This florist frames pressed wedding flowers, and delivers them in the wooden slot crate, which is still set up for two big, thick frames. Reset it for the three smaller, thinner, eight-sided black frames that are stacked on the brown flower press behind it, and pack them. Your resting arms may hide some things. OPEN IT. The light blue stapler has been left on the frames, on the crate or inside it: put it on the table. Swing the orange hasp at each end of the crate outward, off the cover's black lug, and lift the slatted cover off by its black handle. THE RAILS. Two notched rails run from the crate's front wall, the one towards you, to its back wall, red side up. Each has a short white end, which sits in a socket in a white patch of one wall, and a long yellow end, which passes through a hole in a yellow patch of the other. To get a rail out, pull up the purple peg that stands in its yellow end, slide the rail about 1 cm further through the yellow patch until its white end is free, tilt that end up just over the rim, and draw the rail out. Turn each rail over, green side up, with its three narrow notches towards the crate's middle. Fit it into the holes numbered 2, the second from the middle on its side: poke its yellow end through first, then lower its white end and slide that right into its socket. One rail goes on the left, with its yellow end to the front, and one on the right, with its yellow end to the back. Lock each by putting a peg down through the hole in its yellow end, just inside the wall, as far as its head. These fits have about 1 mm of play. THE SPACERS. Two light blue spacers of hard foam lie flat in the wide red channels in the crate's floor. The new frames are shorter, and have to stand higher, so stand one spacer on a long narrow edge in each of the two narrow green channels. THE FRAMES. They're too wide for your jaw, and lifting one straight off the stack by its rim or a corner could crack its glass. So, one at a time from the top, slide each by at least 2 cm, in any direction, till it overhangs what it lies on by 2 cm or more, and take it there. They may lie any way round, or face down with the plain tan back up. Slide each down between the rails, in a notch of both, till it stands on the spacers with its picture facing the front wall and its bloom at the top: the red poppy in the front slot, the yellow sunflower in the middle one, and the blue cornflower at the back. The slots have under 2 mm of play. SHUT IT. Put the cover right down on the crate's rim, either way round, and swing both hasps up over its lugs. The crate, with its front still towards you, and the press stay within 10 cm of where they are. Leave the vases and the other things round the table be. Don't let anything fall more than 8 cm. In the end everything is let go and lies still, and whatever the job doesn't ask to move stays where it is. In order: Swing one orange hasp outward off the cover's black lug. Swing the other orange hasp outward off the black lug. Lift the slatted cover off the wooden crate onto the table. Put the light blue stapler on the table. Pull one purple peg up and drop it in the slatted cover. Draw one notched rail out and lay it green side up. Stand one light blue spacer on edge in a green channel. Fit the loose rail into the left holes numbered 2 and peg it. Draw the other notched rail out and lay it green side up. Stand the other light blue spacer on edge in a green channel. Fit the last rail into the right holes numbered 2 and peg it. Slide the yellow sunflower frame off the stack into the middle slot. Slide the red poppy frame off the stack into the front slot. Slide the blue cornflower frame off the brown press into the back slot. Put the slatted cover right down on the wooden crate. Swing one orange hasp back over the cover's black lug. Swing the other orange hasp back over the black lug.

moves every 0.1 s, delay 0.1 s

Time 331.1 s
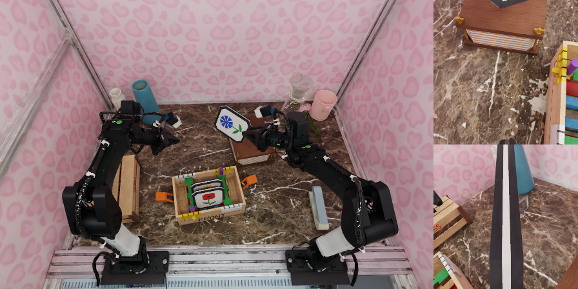C556 R520679379417529547555532577012 L464684374573563528533503406003

R499490488498501503490 L500504500
R500491490 L500503500
R500490491 L500502500
R500488492503499502490
R500487492504499502490
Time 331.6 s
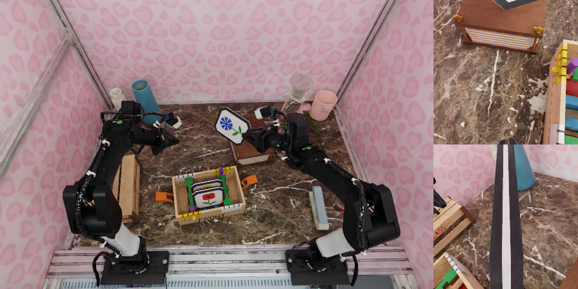C556 R520679377417530547556537574012 L464684374573563527533502406003

R499488493504499501490
R499492495
R498497498
R499500500
hold
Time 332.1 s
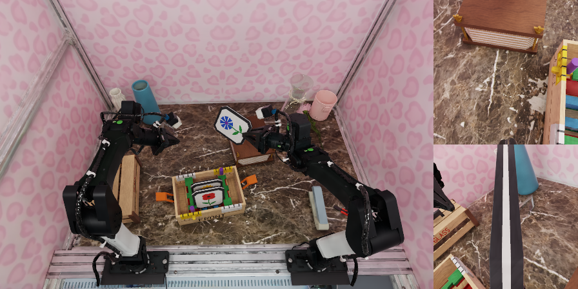C556 R520676375417528548555536575012 L464684374573563527533502406003

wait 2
R496495492505498501490 L505489491503503499540
R491490484510495501490 L510477482506507498540
R488485477514493501490 L515466474509510497521
R491482484513495501490 L514468476508509496500
R493480483516495502490 L516464473510510495500
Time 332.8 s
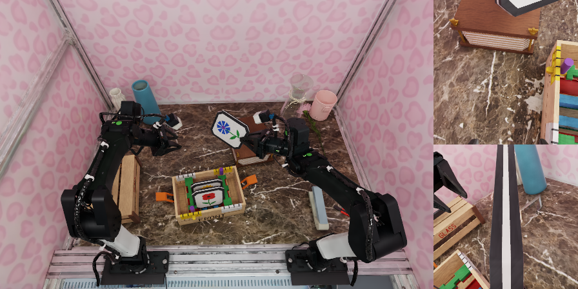C556 R516674370414525545551531580012 L466680370574562526529506404043

R493481481517494502490 L516462471510511494500
R491482475518493502490 L518458466511513493500
R490479472520492502490 L518456462512514493500
R491478471521492503490 L517455460513514493500
R492479471521493503490 L517455460513514493500
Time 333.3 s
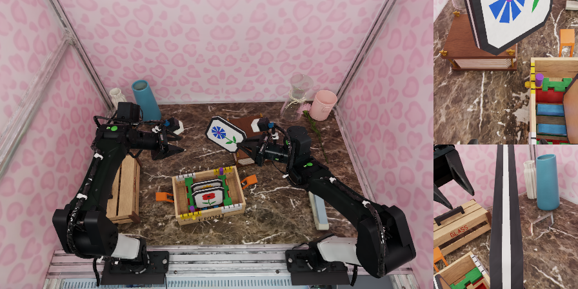C556 R513669360410515541543517588012 L470670361579556524518516403043

R493480471521493503490 L516455458514514492500
R494481471520493503490 L515455457514514492500
R495481471520493504490 L514457456514514492500
R496482471520493504490 L513459455513514492500
R497484470520494504490 L512460454513514492500
